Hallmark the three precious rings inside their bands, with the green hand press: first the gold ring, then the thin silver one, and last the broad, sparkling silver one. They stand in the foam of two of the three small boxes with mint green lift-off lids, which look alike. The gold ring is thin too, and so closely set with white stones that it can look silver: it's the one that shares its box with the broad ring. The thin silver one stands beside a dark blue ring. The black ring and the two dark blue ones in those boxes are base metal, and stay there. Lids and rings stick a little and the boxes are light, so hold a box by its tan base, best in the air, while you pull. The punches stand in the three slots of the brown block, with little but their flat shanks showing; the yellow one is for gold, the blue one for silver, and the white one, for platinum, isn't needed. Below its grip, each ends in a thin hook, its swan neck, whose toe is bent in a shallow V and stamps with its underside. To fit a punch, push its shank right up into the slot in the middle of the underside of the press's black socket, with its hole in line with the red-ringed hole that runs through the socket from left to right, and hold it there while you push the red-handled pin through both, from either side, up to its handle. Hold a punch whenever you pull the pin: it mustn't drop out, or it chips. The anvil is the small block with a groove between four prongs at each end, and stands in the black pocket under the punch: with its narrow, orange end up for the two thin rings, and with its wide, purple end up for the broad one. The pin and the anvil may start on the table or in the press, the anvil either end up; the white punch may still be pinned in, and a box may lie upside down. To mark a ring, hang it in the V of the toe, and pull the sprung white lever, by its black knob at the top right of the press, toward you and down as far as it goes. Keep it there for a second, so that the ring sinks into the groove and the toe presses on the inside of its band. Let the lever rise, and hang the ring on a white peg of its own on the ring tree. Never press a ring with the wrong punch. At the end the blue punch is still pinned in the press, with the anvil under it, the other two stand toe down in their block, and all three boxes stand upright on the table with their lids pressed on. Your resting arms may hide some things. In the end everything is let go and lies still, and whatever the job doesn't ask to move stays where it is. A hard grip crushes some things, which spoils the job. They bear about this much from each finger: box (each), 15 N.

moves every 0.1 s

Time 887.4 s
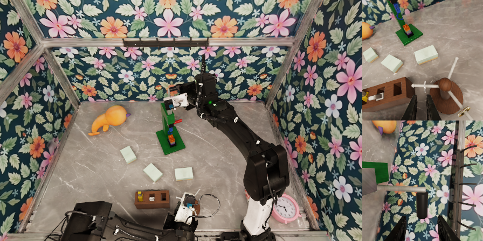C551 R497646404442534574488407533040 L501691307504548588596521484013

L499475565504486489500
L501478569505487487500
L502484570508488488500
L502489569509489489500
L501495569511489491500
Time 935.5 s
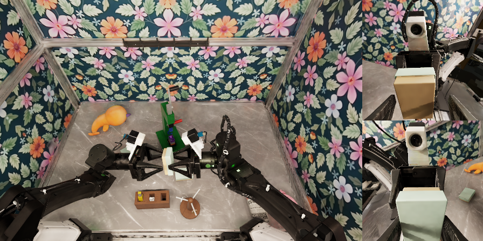C551 R492653326401511504508539592052 L485651327599487492488463408070

L503506505497498501500
L503506504497498501500
L503506503
L502505503
L501504502
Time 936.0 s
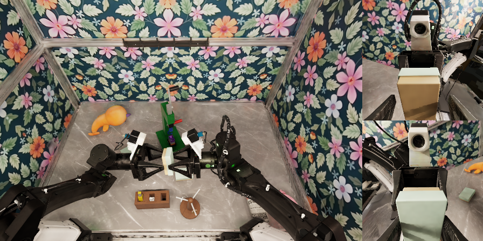C551 R492654326401511504508540591052 L485652328599488494490461408070

L500502501
hold
hold
L500501499500501500495
L500501499500501500495
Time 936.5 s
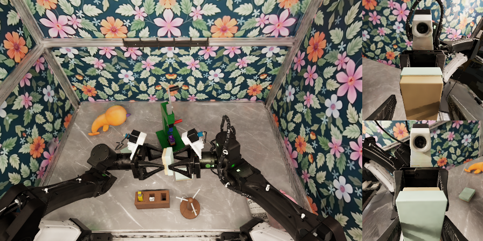C551 R492654326401511504508540591052 L486653328599488495490461409067

L500501499500501500495
L499500499501501500495
L499499499501501500495
L499499499501501500495
L499499499501501500495
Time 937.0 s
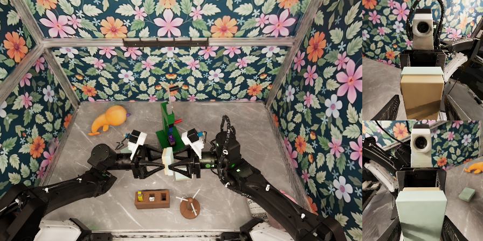C551 R492654326401511504508540591052 L486653328599488494490461409058

L500499499501500499495
L500499499501500499495
L500500500500500500495
L500501500500500500495
L500501500499500500495
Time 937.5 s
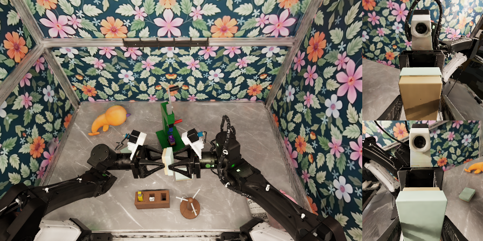C551 R492654326401511504508540591052 L486652328599488494489462408050

L500501500499500500495
hold
hold
hold
hold
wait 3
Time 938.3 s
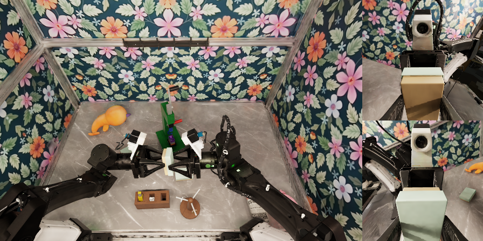C551 R492654326401511503508540591052 L486652328599488494490461408046

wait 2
L500500499501500500495
L500500499501500500495
L500500500500500500495
L500500500500500500508
L500500500
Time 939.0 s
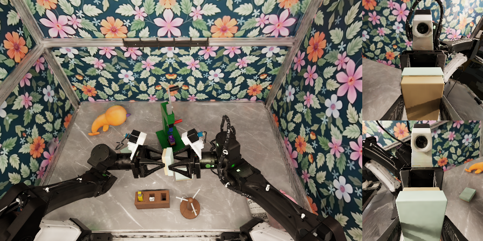C551 R492654326401511503508540591052 L486652328599487494490461409046

R506499500 L499500500
R512498499 L499500500
R517498498 L500500499
R519499497
R516504493 L500501498
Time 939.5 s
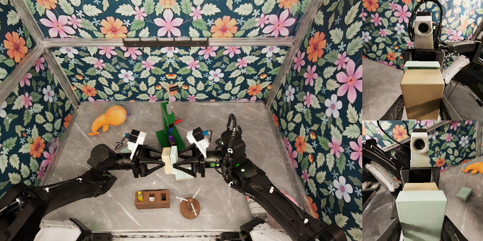C551 R495653327401511505509540591052 L485652329599487496491461408046

R514508491501498500500 L500501497
R512520484501496500500
R512531477500494500500
R512536475499494500500 L500500502
R512533476500495501500 L500500502
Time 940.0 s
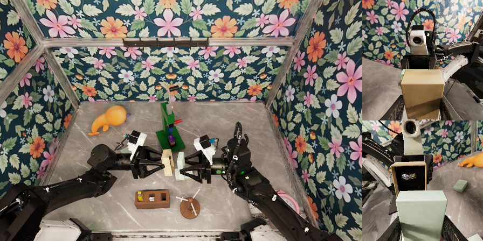C551 R502661325401513509513541590052 L485653327599488493489461409046

R507519481501495501500 L500500502
R503508485502494502500 L500500502
R500500489503494502500 L500500502
R500501489502494502500 L500500502
R500502489501495501500 L500500502
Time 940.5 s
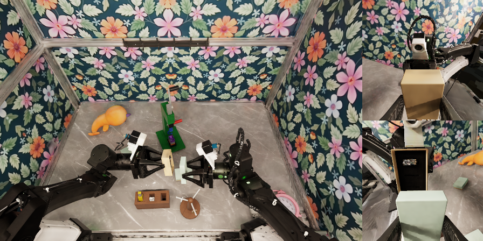C551 R503664323401512509513540591052 L485653327599488493489461409046

R500503489501495501500
R500503491500496500500
R500502493500497500500
R500501496
R500502498
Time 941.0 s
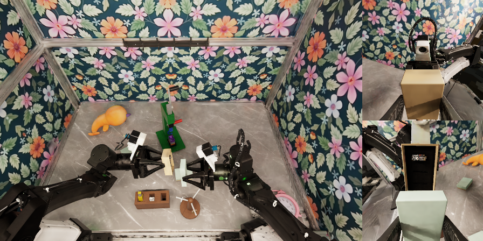C551 R503664321401511505509539592052 L485653328599487494489461409046

R500502499
R500502500
hold
hold
hold
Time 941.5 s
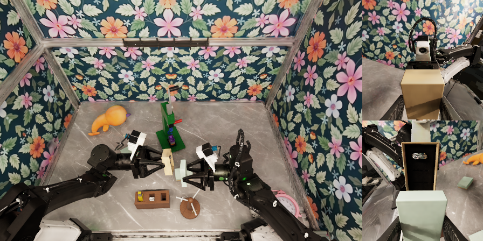C551 R503665320401511504508540591052 L485653328599487494490461409046

hold
hold
hold
R508516511500506492500
R516531522499513485500
R527546534499519472500
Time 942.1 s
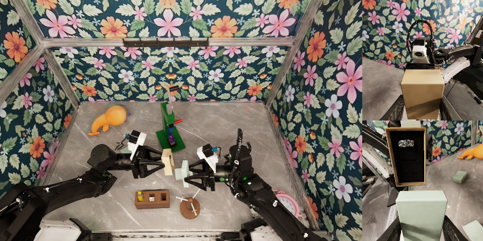C551 R505669322402516508514540590052 L485653328599488494490461409046

R533552541499522462500
R535553537499517456500
R536556529497513453500
R538557519494507451500
R539554512492504451500
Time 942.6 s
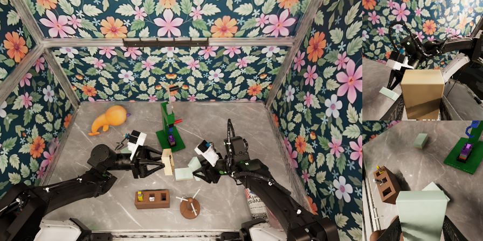C551 R516689336428565525552525582052 L485653328599488494490461409046

R540550505491500452500
R541547500489498452500
R541544497488496454500
R541540496487496455500
R534536498490495460500
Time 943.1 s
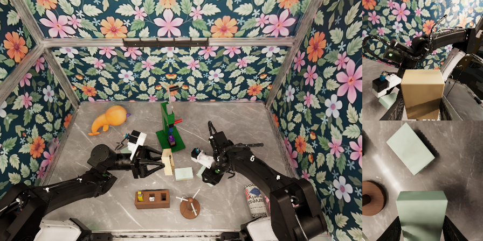C551 R528707336473596510556507582052 L485653328599488494490461409046

R527533501491495465500
R520532501494496475500
R516532500495497483500
R512525498497498490500
R508522495497499493500
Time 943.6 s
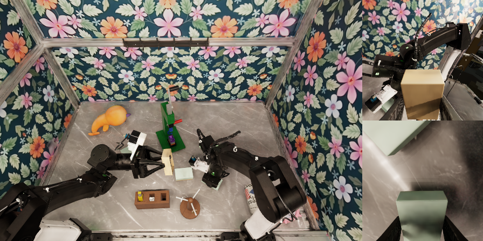C551 R533718336497600502553500585052 L485653328599488494490461409046

R506515494497499495500
R504509496498499497500
R502506496498499497500
R502505496498500498500
R503505495497500497500
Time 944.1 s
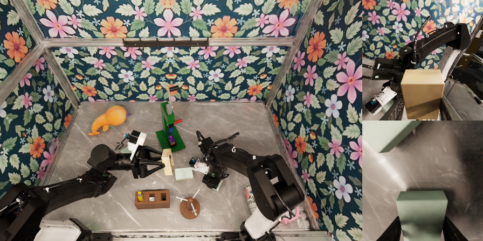C551 R534720336499600502553499585052 L485653328599488494490461409046

R503505495497500497500
R503504495497500498500
R502503496
R501501497
R501501497
R501500498
R501500498
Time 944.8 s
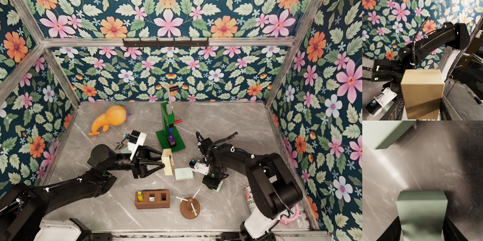C551 R534721336500600501553499585052 L485653328599488494490461409046

hold
hold
hold
hold
hold
R500500500500500500517
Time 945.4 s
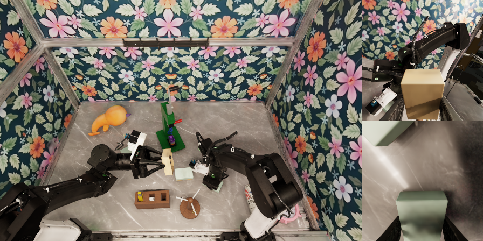C551 R534721335501600500553500585055 L485653328599488494490461409046

R500500500500500500517
R500500500500500500510
hold
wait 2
R500487500
R499474499499499500500
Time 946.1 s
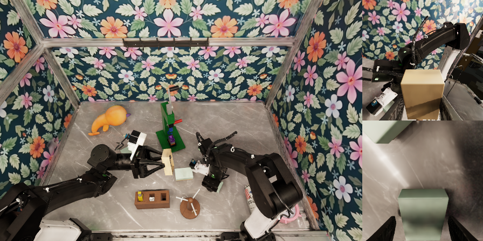C551 R535721334502600498553501585068 L485653328599488494490461409046

R491459503504493506500
R482447510510487512500
R474441510518480520500
R469440507522474526500
R466441504526471529500
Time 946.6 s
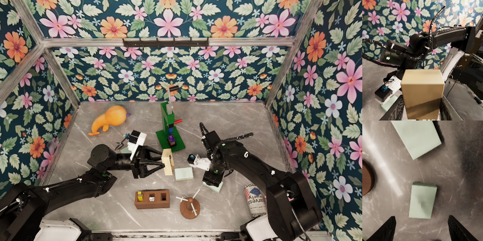C551 R531706336488599510540496591068 L485653328599488494490461409046

R464444501527469530500
R462445501529468530500
R462443503531468530500
R462440502534468531500
R462436500536467531500
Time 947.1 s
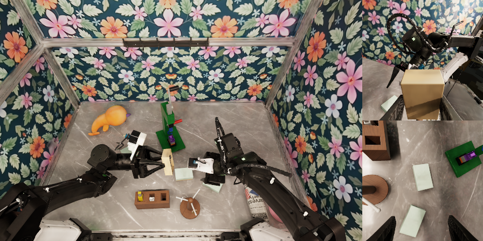C551 R520686334446579529509471595068 L485653328599488494490461409046

R463434497538467530500
R464431495539467530500
R467430492540466529500
R470428489540466529500
R474429486540467527500
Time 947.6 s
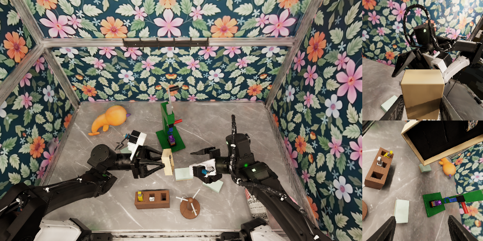C551 R510669332415544528492437577068 L485653328599488494490461409046

R478431482540467526500
R483436483537471523500
R487442486535474520500
R488453491528481515500
R488464495523486511500
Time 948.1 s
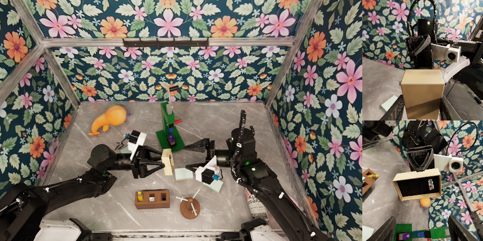C551 R504654330402517511491414551068 L485653328599488494490461409046

R484474494517490508500
R479480492513491506500
R484483492509493505500
R492485497507497504500
R499484501506500504500
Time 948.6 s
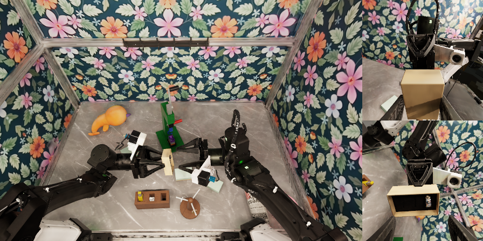C551 R498652328401513503490411544068 L485653328599488494490461409046

R500485501506501504500
R501486501506501503500
R501487501505501503500
R501489500504501502500
R501490500504500502500
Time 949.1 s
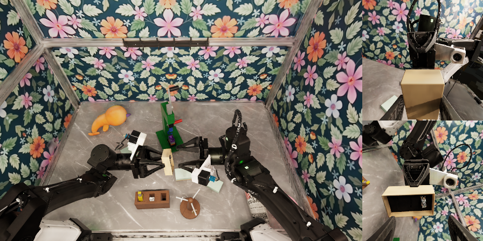C551 R498650328401511503491409541068 L485653328599488494490461409046

R501492500503500501500
R500494500
R500496499
R500496499
R500497500
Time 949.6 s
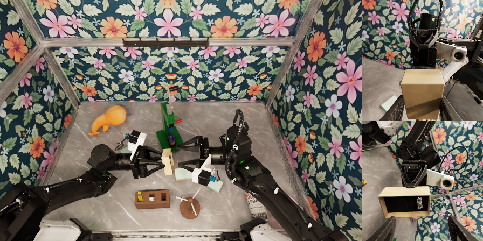C551 R498648328401510504493408539068 L485653328599488494490461409046

hold
hold
R500503500
R500503500
R500502500
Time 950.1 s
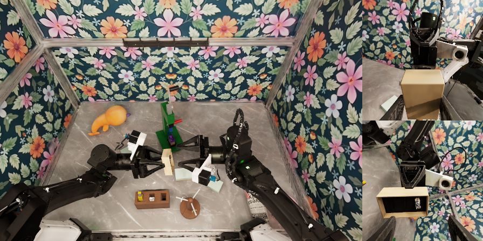C551 R498648328401510504493408539068 L485653328599488494490461409046

R500502500
hold
hold
hold
R497502499500500500495
R495502499500500500495
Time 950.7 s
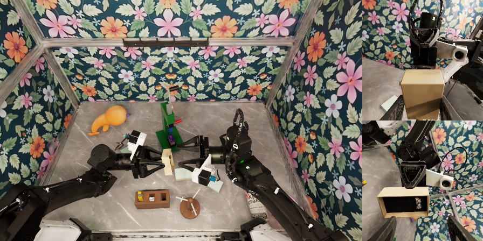C551 R498648328401510503492408539065 L485653328599488494490461409046

R493503499500500500490
R492504499501500500490
R492504500501501499490
R492505501500501499490
R494505502500501499490
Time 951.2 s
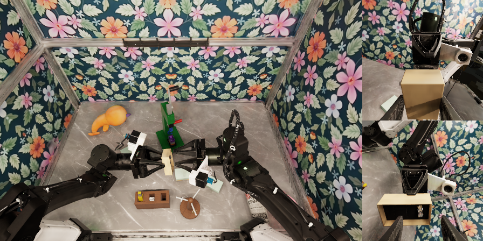C551 R496648326401510502491408538047 L485653328599488494490461409046

R496504503500501500490
R498503503500502500490
R498501502501501500490
R499502502501501500490
R499502502501501500490
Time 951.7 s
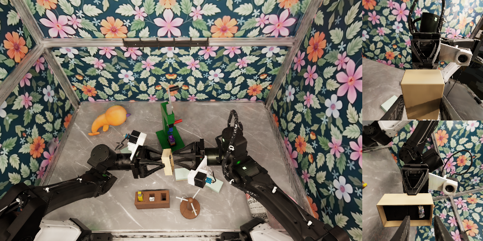C551 R495649327401511502491408538029 L485653328599488494490461409046

R499502501500501500490
R499502501500501500490
R499502501500500500492
R500503500499500500495
R500503500
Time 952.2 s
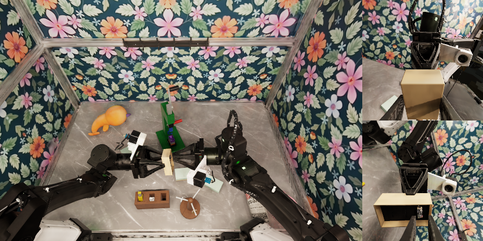C551 R495649327401510503491408537015 L485653328599488494490461409046

R500503499
R501502499
R500502499
R498501500
R495501500
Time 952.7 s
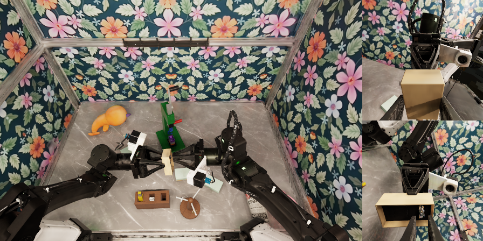C551 R495649327401510503491408538015 L485653328599488494490461409046

R493501500
R492501501
R495500502
R498499502
R499499502
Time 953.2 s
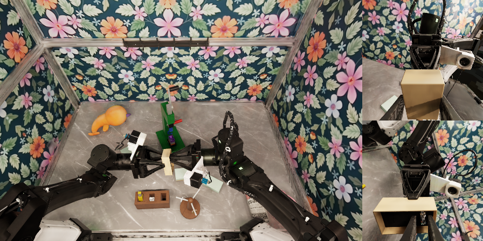C551 R492650327401511502491408538015 L485653328599488494490461409046

R499499502
R500499501
hold
R500499500500500500495
R500499501500500500495
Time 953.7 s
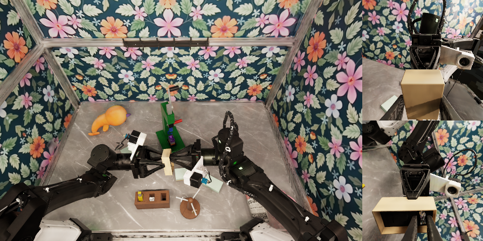C551 R492650327401511503491408538011 L485653328599488494490461409046

R500499500500500500494
R500499500500500500495
R500499500500500500495
R500499500500500500495
R500499500500500500495
R500499500500500500505
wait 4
R505499500
R511498500
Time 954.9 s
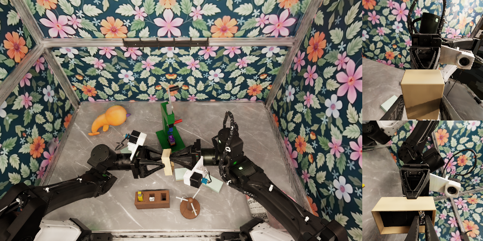C551 R493650327401511503491408538007 L485653328599488494489461409046

R516498498
R520499496
R524497495
R527496494500498500500
R526498504496503502500
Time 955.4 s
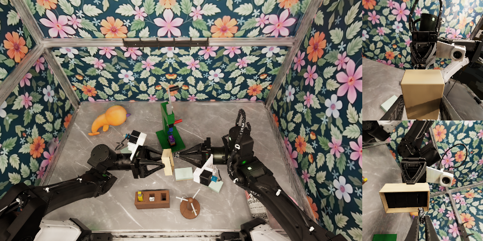C551 R501648329401510507493408540007 L485653328599488494489461409046

R522498513493508503500
R516503525488516505500
R513511535483521507500
R509523545478527509500
R506530554474532511500
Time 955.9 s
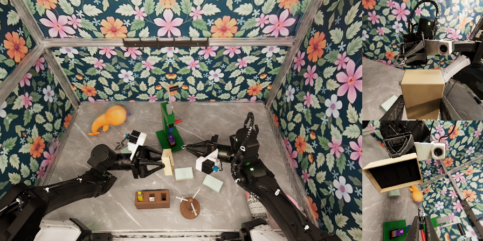C551 R506653339404509527508418557007 L485653328599488494489461409046

R503536557472534513500
R501535556472535515500
R500535553474535518500
R501534551475536519500
R503535548476537521500
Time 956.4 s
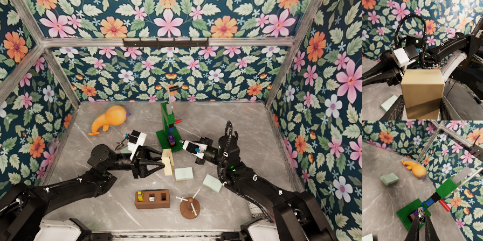C551 R503673357420517557543450575007 L485653328599488494489461409046

R505534546477538522500
R507533545480539523500
R508533545481539524500
R504532546484538524500
R498526547488537523500
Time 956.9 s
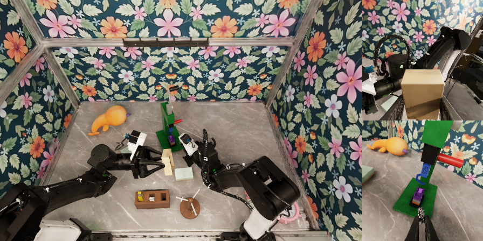C551 R500696371447530579579485559007 L485653328599488494489461409046

R491514546494530520500
R487508541497524517500
R488496537502516513500
R488490533504511510500
R494488522505506507500
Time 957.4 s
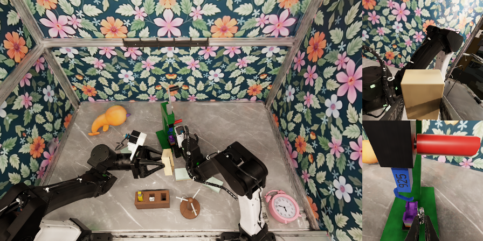C551 R494702385462529588592500540007 L485653328599488494489461409046

R498489512504504504500
R501493505503502503500
R501494504503502502500
R500494504503501502500
R500494504503501501500
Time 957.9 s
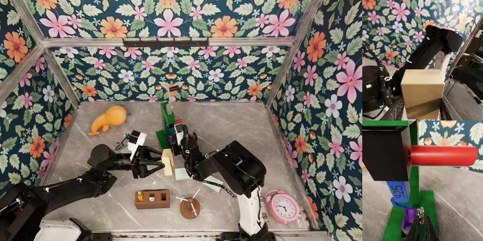C551 R493702387463528588592501538007 L485653328599488494489461409046

R500494503503501501500
R500495503503501501500
R500496502
R499498501
hold
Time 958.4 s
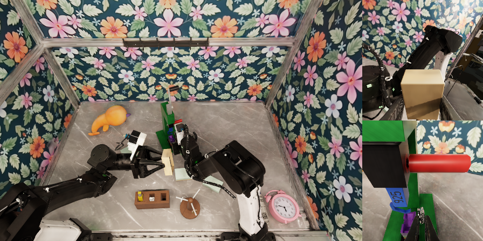C551 R493700388464525590593502537007 L485653328599488494489461409046

hold
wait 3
R497500500
R494499501
R492498501
R494500500
